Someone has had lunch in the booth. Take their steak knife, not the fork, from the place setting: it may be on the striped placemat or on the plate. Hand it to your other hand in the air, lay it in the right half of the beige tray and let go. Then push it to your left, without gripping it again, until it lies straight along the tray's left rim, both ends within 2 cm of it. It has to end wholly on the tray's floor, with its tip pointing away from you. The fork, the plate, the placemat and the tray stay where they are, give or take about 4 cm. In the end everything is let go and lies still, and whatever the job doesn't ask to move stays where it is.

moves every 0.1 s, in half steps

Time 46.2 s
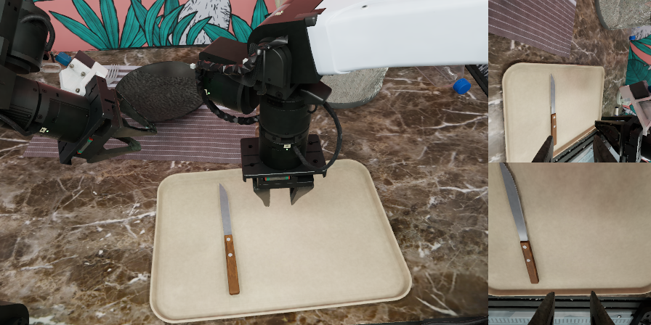C549 R509614331501600498600499505030 L464596344563570534571430510032

R593478516502492502500 L541512479486494535500
R593480518502492502500 L537516480486492535500
R593482516502490502500 L537520482486492537500
R593484516502490502500 L539522482486494537500
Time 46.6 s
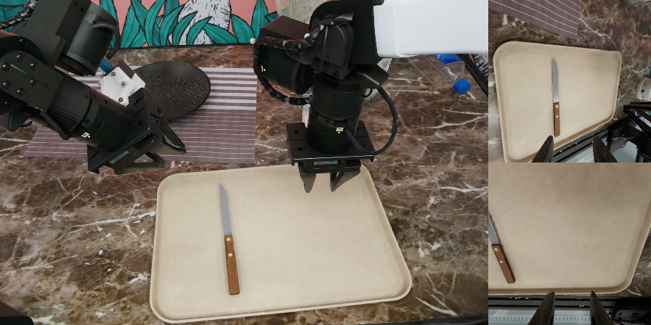C549 R524612335501600498600500505030 L473599338552581526582444511032

R593488514502490502500 L539522482486494537500
R593490514502490502500 L539524482488494537500
R591492512502488500500 L539526480488494537500
R591492512502488500500 L537528480488496535500
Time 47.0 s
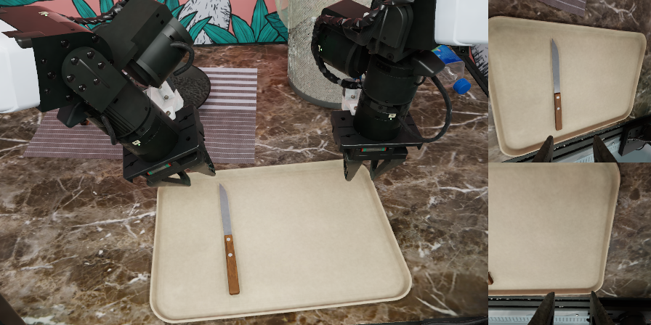C549 R538610339500600499600500504030 L482604334539591517591459511032

R591494512502488500500 L537530482488496535500
R591494512502488500500 L537532480490496535500
R584496509500486500500 L539540478488498539500
R570498504500486500500 L537542478488498539500
